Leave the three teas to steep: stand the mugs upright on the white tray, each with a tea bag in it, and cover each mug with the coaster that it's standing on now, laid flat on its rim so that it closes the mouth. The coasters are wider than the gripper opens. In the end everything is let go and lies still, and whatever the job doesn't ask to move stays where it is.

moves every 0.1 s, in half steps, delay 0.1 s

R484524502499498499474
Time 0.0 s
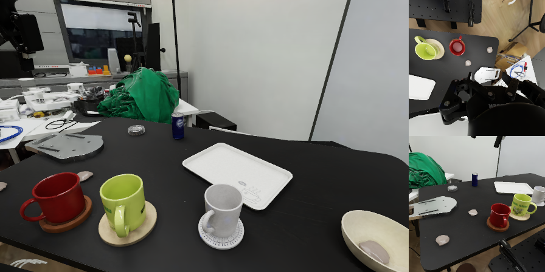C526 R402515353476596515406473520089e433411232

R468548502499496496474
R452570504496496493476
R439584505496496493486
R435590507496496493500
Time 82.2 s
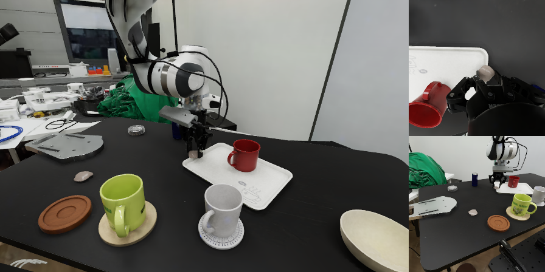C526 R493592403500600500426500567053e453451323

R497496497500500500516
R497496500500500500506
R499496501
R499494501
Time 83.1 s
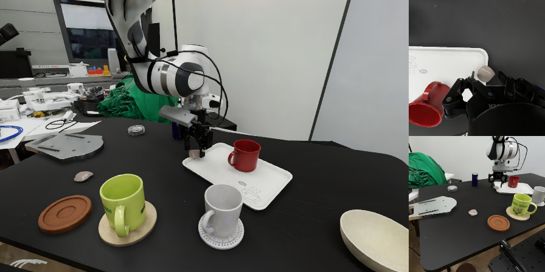C526 R493592403500600500426500567072e452450323

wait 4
R499498499488500489500
R499498499478500476500
R497496503470500465500
R496496513467500460500
R499502521464500457500
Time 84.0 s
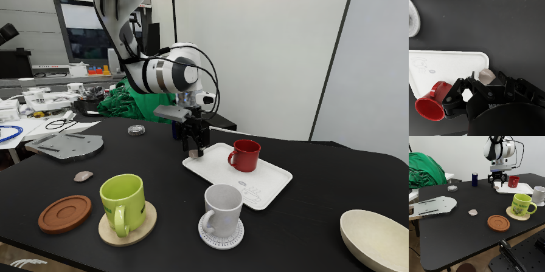C526 R491590401509599489427514567072e446451325

R508510524462498455500
R513514527464498454500
R518518528464498454500
R519522526469498460482
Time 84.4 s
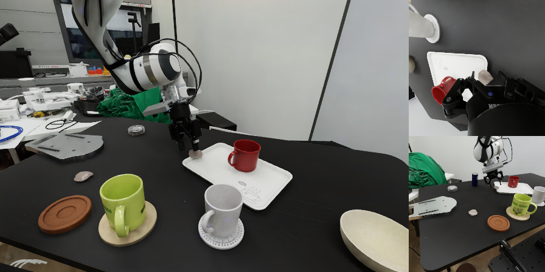C526 R489588400528591471433541562072e435457329

R519528526472496465482
R520528525483496475485
R519526524490496485494
R516522521494496492500
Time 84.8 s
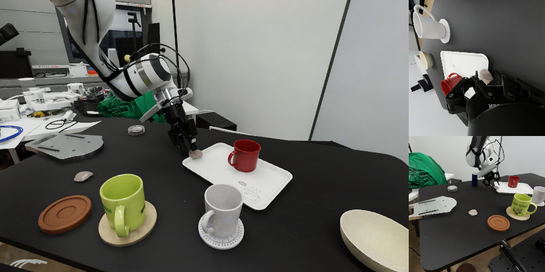C526 R490589401542582460440558556054e430467332

R512516517497496494500
R507514515
R506514514
R503514511
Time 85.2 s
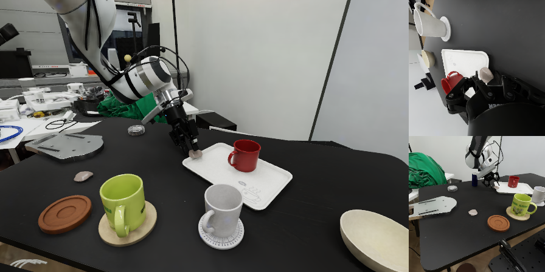C526 R491590402544580459442560555054e430471333

R502512510
R502508507
R500502503
hold
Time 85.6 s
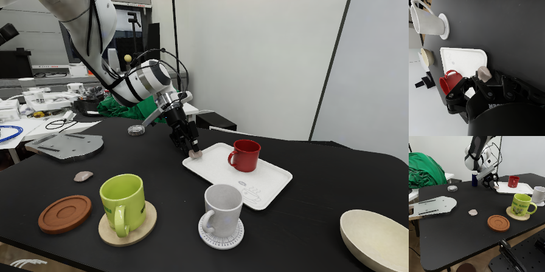C526 R492592403545579459442561554054e430474334

R499496499
R499496499
R497496497
R497498497
R497498497
R497498497
R497498497
R497498497
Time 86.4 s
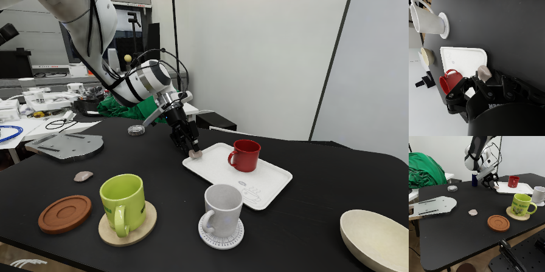C526 R492592404546579459442561553054e430474334

R497498497
R497498497
R497498497
R497498497
R497500497
R499500496
R499502496
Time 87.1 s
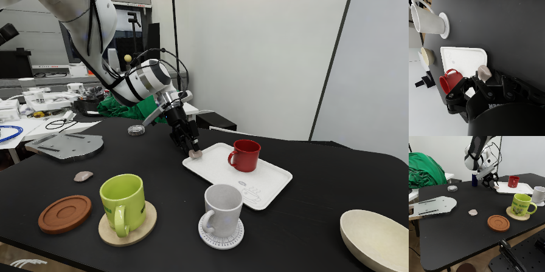C526 R492591404546579459441561553054e430474334

R499502496
hold
hold
hold
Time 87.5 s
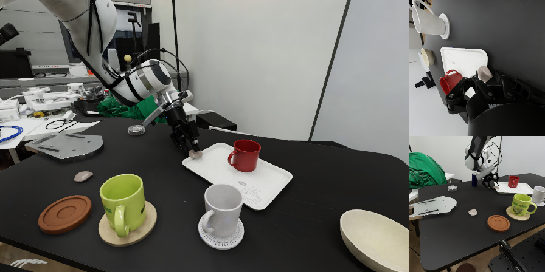C526 R492591403545579459442561553054e430474334

R499500501501500501460
R497502503501500501460
R497502503501500501460
R500502503501500501460
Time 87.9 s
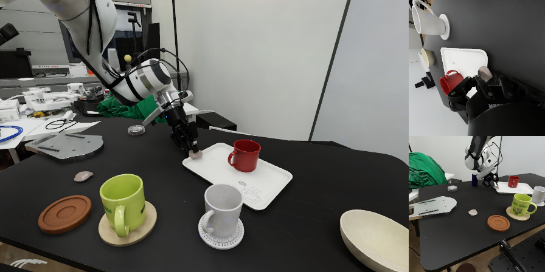C526 R492591403545579459441561554037e430473334

R500502503501500501469
R500502503500500500478
R500502503500500500481
R500502503500500500481
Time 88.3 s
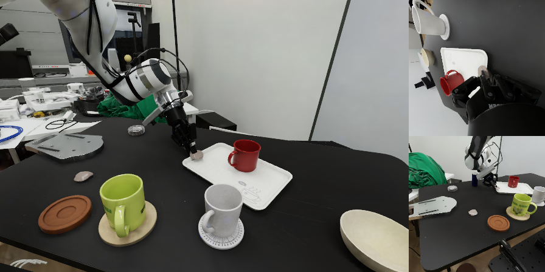C526 R491591403544580459441560554020e430473334

R500502503500500500481
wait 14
R501484499504500504490
R501466499510500510490
R500454500520500522490
R496446493529500533490
R491442480535502542490
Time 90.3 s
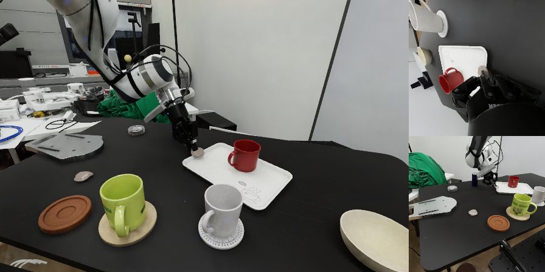C526 R493588407540585465438553557019e432468332

R488440469536502546490
R484442459538500547490
R479446455538500547490
R478448451538500545490
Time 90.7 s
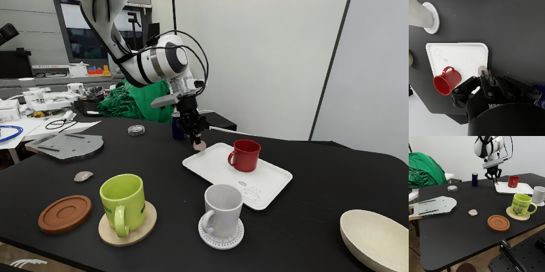C526 R494582407523595480430531565019e439455327

R479450449538500545490
R487432424528494532490
R498416398517490522490
R502416383509488511490
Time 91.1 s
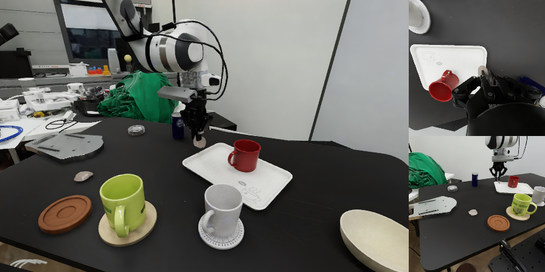C526 R495576403504600496426506567019e448442319

R498426378507490507490
R495440378504490504490
R491460400503492503490
R498468398501492501490
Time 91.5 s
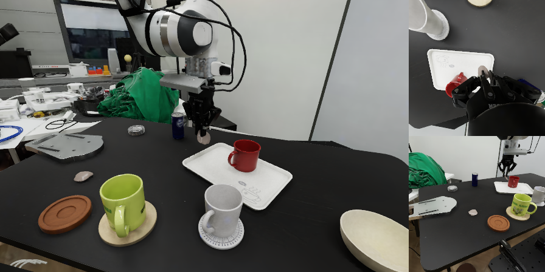C526 R498566390500600499422501563019e450431308

R505472397503492500490
R515470387501492499490
R514474402501494499490
R514472399501492499490
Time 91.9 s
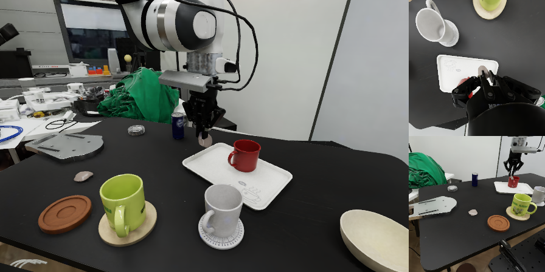C526 R500563379499600499420500560019e450425301

R512470398501492499490
R516470388503490497490
R511474405503492497490
R509474401503492497490
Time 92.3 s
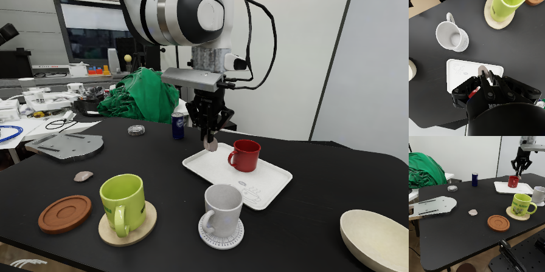C526 R504559366499600499418500557019e451420292

R509474398501494499490
R512474389501492499490
R508478408501494499490
R508480405503494497490
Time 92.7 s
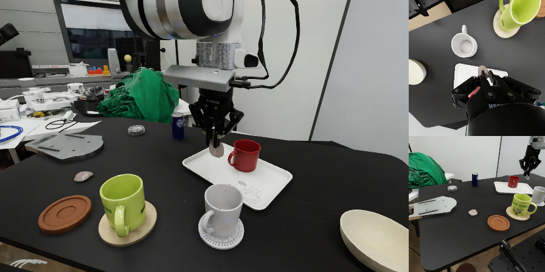C526 R507557356499600498416500555019e451416286

R508484402504492499490
R509486398504492499490
R505488408503492500490
R503500422503492500490
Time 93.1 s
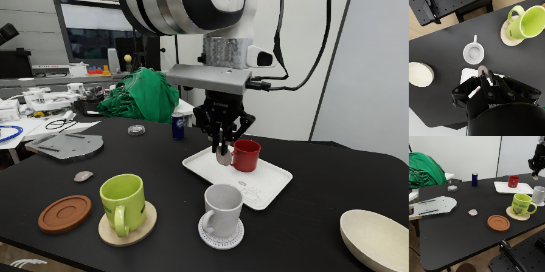C526 R510555344500600498414501552019e451414279

R496512438504490499490
R495520448504490499490
R493522455503492497490
R495520462503494500490
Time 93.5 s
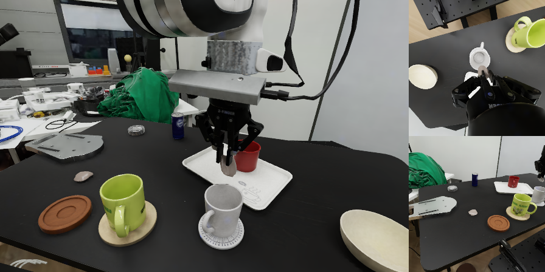C526 R512557337500600499412500548019e451413276

R495516468
R498516470503496500490
R499516472
R499518472
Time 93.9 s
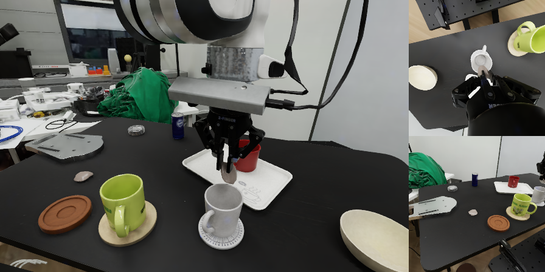C526 R512559334500600498411500545019e451413275

R498518473503498500490
R498516479
R497512483
R497508486
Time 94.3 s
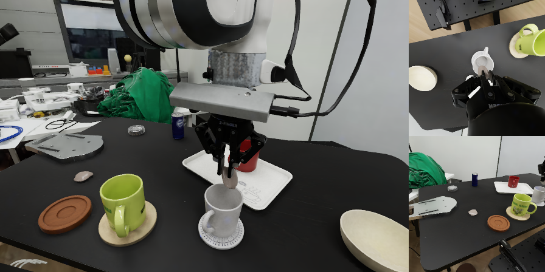C526 R512560332500600499410500544019e452413276

R496506487
R496506487
R496506487
R496506487
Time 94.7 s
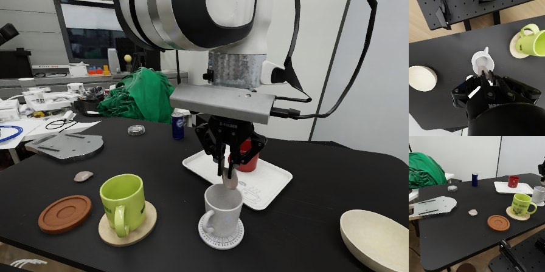C526 R512561332500600499410500544019e452413276

R494502492
R494500497
R494498503
R496496504
